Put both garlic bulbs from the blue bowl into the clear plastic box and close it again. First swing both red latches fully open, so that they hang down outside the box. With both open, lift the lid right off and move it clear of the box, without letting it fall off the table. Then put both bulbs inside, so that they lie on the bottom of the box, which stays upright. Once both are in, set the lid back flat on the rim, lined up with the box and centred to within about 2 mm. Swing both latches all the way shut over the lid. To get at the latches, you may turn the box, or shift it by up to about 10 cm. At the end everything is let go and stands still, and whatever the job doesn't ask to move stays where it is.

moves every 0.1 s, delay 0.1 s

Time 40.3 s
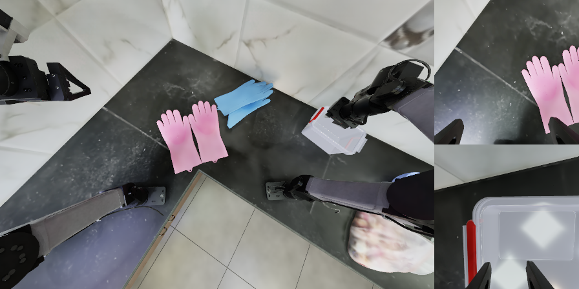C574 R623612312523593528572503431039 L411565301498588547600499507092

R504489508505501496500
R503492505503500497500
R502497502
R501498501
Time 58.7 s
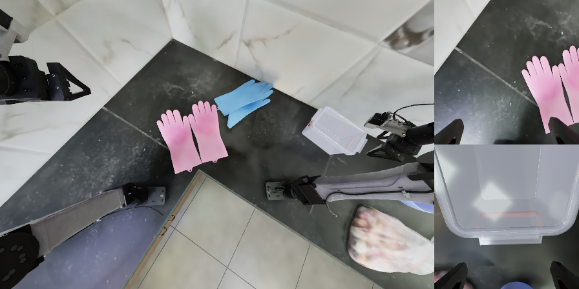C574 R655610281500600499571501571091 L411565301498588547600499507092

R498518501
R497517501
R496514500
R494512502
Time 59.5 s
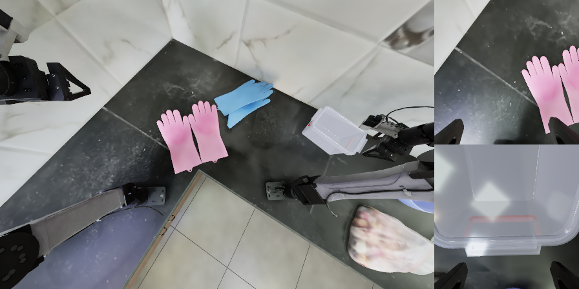C574 R656615282501600499570500572091 L411565301498588547600499507092

R491508500498500502500
R491507500
R491507500
R491506500498500502500
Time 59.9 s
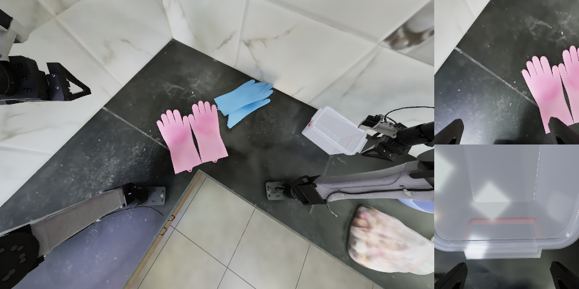C574 R655616282501600499569500572091 L411565301498588547600499507092

R493505500
R496502499
R498501499
hold
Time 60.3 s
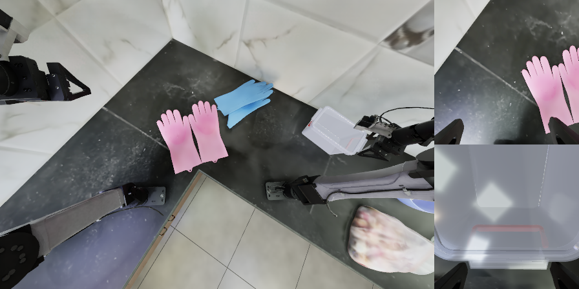C574 R654617282499600498569502572091 L411565301498588547600499507092

hold
hold
hold
hold
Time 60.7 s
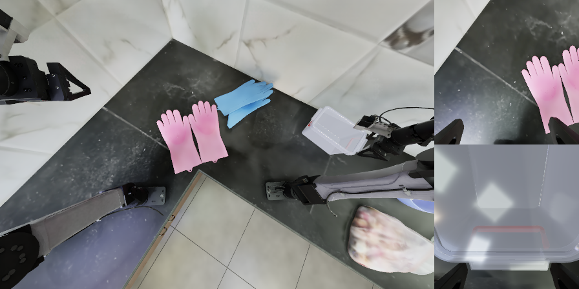C574 R653617282499600498570502572091 L411565301498588547600499507092

hold
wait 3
R500499499500499500469
R500499499500499500469
R500499500500499500483
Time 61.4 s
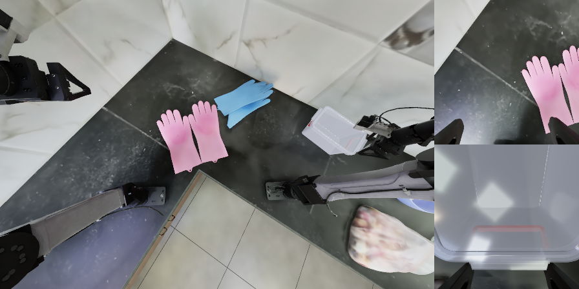C574 R654617282499600497570502572076 L411565301498588547600499507092

R500499500500499500484
R500499500500499500484
R500499499500499500484
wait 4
R500491499
R500483499
R493474493
R485466486
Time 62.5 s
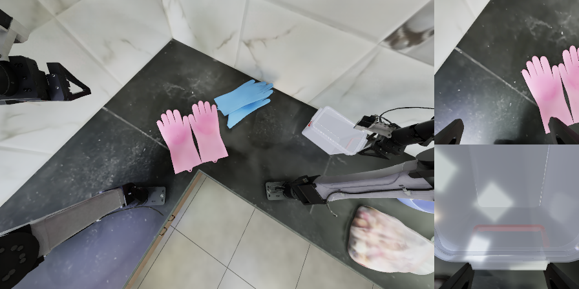C574 R654616282499600497569503572076 L411565301498588547600499507092

R472465480
R463466478
R462477478
R458488479499500504490
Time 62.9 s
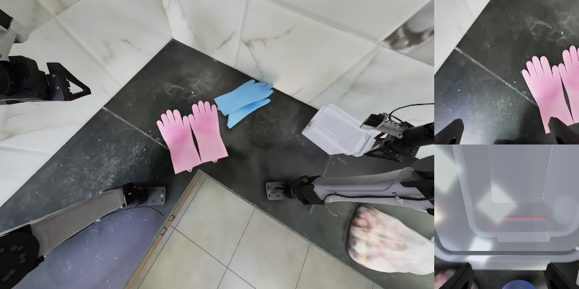C574 R646605277503600499568499573076 L411565301498588547600499507092

R456495481499500504490
R452496481499501504490
R451497484
R451500488
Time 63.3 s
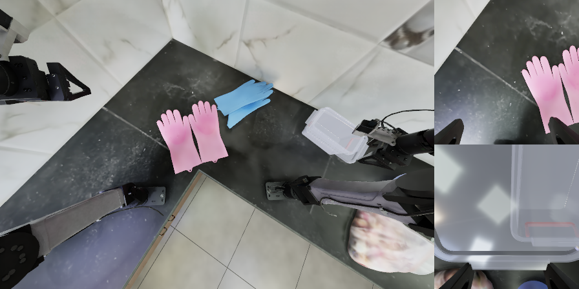C574 R633605271501600498567500574076 L411565301498588547600499507092

R450505488499502502490
R452511490499503502490
R454515491499504502490
R456518492500505502490
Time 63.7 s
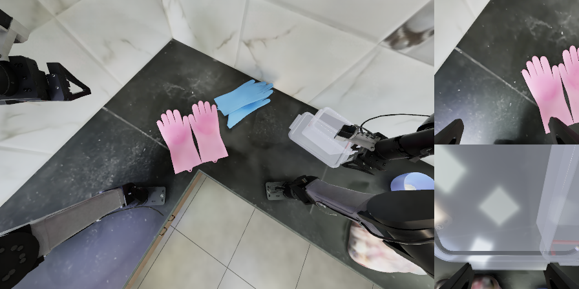C574 R618608268501600498565501576076 L411565301498588547600499507092

R463524496500506501490
R469528500501506500490
R474531504502506499490
R482534509503507498490
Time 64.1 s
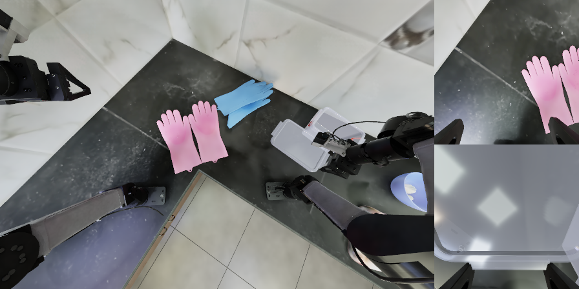C574 R605617266498600494564506577076 L411565301498588547600499507092

R489535512504507498490
R495531514504507497490
R500527516505506497490
R503523516505506498490
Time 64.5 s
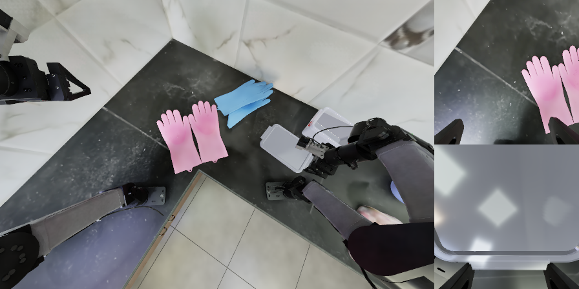C574 R600627267499600495565505576076 L411565301498588547600499507092

R504521514504505498490
R504518513503505499490
R503513511503504499490
R503511510503504499490
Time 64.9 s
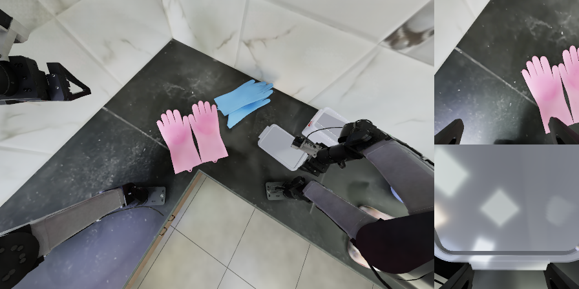C574 R601633269499600496566504575076 L411565301498588547600499507092

R503510508503503499490
R502510507502503500490
R502511507501503500490
R502511507501503500490
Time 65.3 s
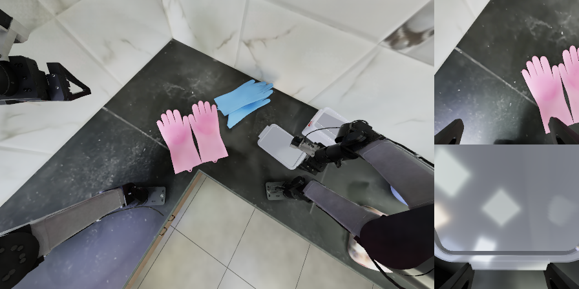C574 R601636270500600497567502575076 L411565301498588547600499507092

R501509506501503500490
R501506505501503500490
R501504504501503500490
R500503503501503500490
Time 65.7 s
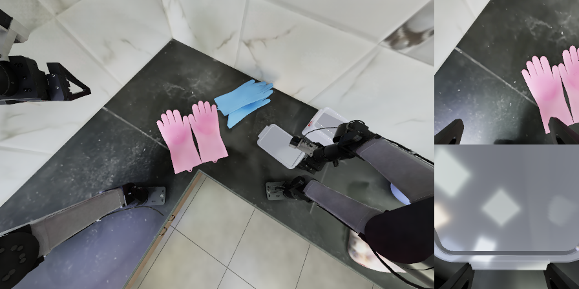C574 R602637271500600497567502575076 L411565301498588547600499507092

R500503503501503501490
R499503502501503501490
R499502502
R499501502
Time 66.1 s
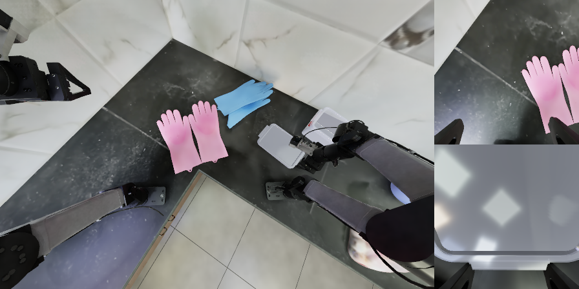C574 R602638271501600497568502574076 L411565301498588547600499507092

hold
hold
hold
hold
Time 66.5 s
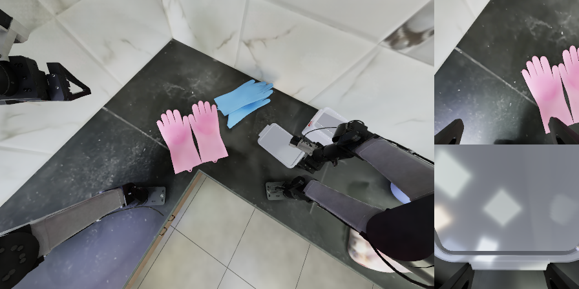C574 R602638271501600497569501573076 L411565301498588547600499507092

R499500501500500501517
R499500500500500500517
R500500500500500500513
hold
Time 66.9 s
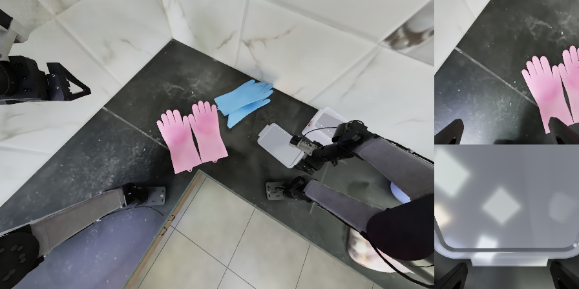C574 R601638271500600498569502573091 L411565301498588547600499507092

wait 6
R501494499
R502488498
R504476496
R506466494
R517457492501507500500
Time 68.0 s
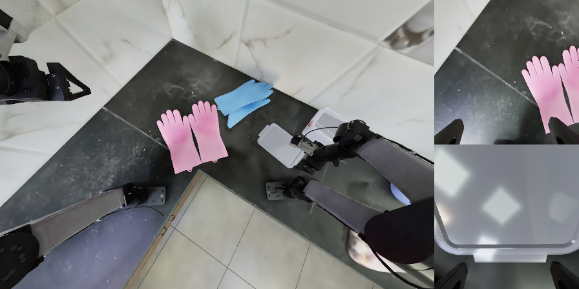C574 R602634271501600499569500572091 L411565301498588547600499507092

R525454487502514501500
R531461483502517503500
R531469482502516503500
R525478485502512503500
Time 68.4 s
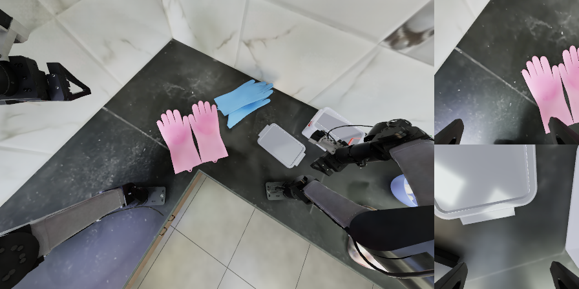C574 R614622268503600504583495555091 L411565301498588547600499507092

R525484487502511504500
R530485488502512504500
R529485490503511503500
R533485491504512502500
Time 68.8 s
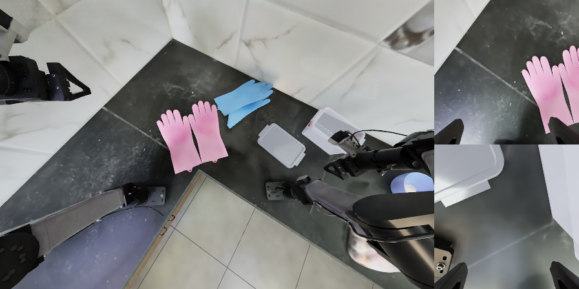C574 R625619264502600505592496540091 L411565301498588547600499507092

R533486490504513502500
R532487491504512502500
R534488490504513501469
R535488490505515501469
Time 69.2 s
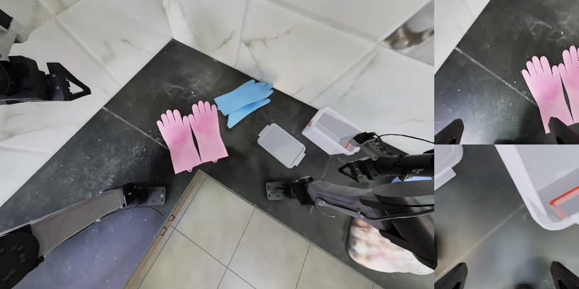C574 R635616261503600509596495526077 L411565301498588547600499507092

R533489491504514501483
R536489491505516501500
R538489491505517501500
R535490491505517502500
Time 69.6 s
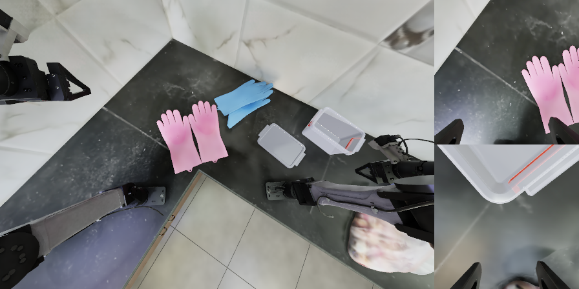C574 R647613258505599512599494510061 L411565301498588547600499507092

R536491490505518502500
R536492489505519502500
R534492490505518502500
R535493489505519502500
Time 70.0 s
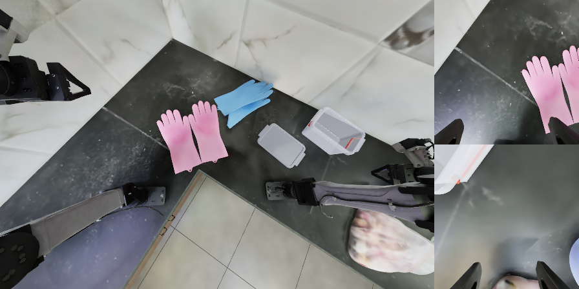C574 R660612254508599514599493492061 L411565301498588547600499507092

R536493489506519502500
R533494490505518502500
R535495489505519503500
R536495489506520503500
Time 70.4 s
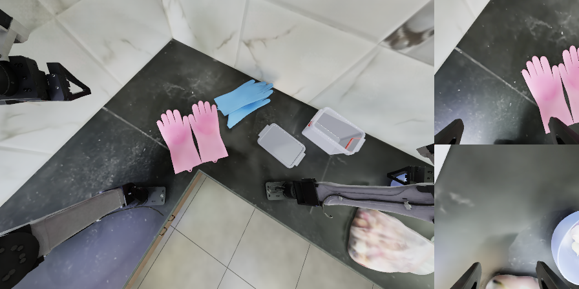C574 R672610251511598517597493475061 L411565301498588547600499507092

R534496489506519503500
R534498487506520503500
R535498487506520503500
R533499489505519503500
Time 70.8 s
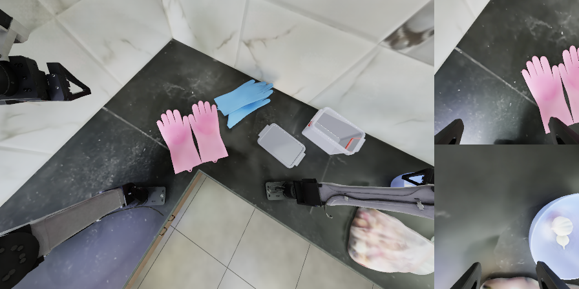C574 R684609248514597519591495458061 L411565301498588547600499507092

R535501488505519503500
R532502489505519503500
R531502489505518503500
R520503490505514503500
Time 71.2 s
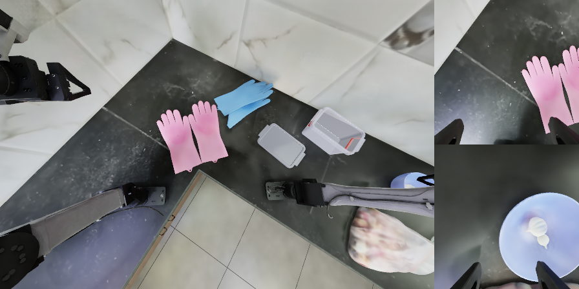C574 R696609245518596519582496443061 L411565301498588547600499507092

R515505492504512503500
R513506493504511503500
R515507493504510502500
R514508493503510502500
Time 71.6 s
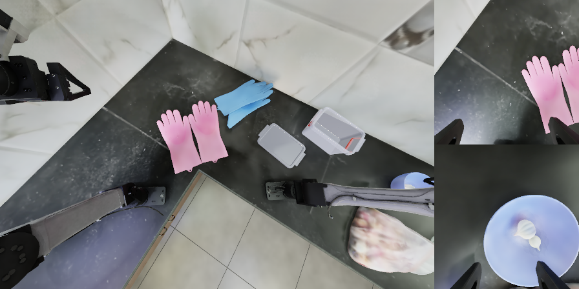C574 R701611243519596520576498435061 L411565301498588547600499507092

R511507493503509502500
R511505493503508502500
R511505493503507501500
R511505493502506501500
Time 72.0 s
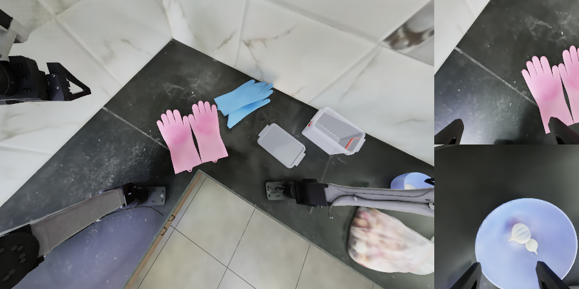C574 R704612242520596520571499430061 L411565301498588547600499507092

R509506493502506501500
R508505495502505501500
R505504495502504501500
R504503495501503501500
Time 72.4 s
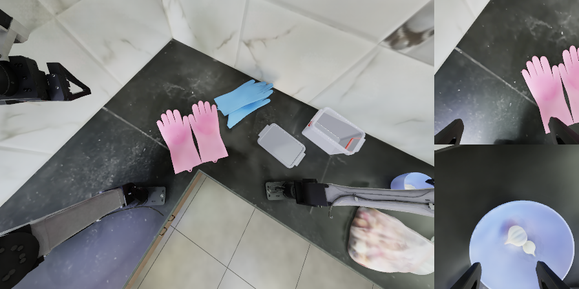C574 R706613242520596520569501428061 L411565301498588547600499507092

R504502495
R504502495
R503503495
R502504496
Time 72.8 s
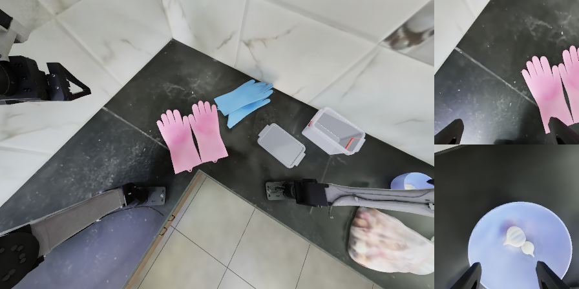C574 R707613241521596520568500427061 L411565301498588547600499507092

R500503498
hold
hold
hold
